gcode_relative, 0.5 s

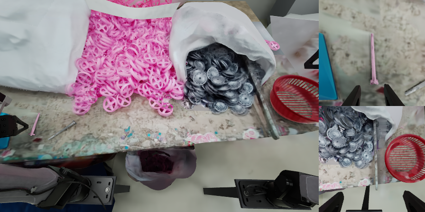R 272 -355 299, 45 -1 -89, 0 -100 1, 92. L 188 574 63, 39 6 -92, 19 -98 2, 36. Camera 6 52 522, 53 1 -85, 2 -100 0

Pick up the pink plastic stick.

T2 G91 G1 X19.1 Y2.8 Z-37.4 A0.0 B0.0 C1.2 S36.0
